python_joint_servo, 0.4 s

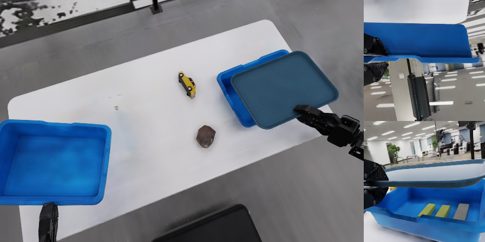R joints 33 -42 -23 -86 -129 46 8, 369 -404 154, 84 45 -31, -34 -1 -94, 9. L joints 44 34 13 -102 111 8 -34, 353 383 174, 98 -22 -1, -3 -17 99, 10. Camera 237 48 817, 33 -12 -94, -35 -94 0
right.servo_j([0.582, -0.740, -0.400, -1.502, -2.259, 0.807, 0.135])
right.gripper.move(0.009)
left.servo_j([0.773, 0.592, 0.225, -1.777, 1.935, 0.144, -0.593])
left.gripper.move(0.010)

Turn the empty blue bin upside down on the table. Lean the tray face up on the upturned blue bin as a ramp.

right.gripper.move(0.000)
left.servo_j([0.895, 0.435, 0.209, -2.033, 1.681, -0.106, -0.468])
left.gripper.move(0.000)
